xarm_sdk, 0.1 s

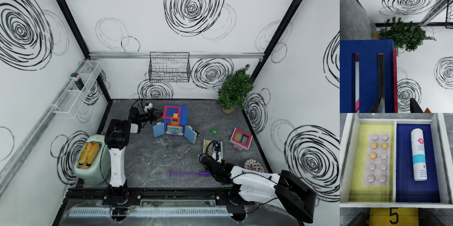R 205 -222 16, 66 -13 -74, -20 -98 -1, 69. L 491 108 146, 32 -95 1, 0 1 100, 30. Camera -126 52 888, 64 0 -77, 0 -100 1
right.set_servo_cartesian([204.5, -222.4, 16.3, -179.5, -42.2, -12.0])
right.set_gripper_position(623)
left.set_servo_cartesian([491.1, 108.2, 145.5, 89.4, 0.2, 18.6])
left.set_gripper_position(273)

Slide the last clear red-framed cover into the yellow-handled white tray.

right.set_servo_cartesian([204.3, -222.6, 16.0, -179.4, -42.2, -12.0])
right.set_gripper_position(371)
left.set_servo_cartesian([491.3, 108.2, 145.8, 89.4, 0.1, 18.6])
left.set_gripper_position(0)
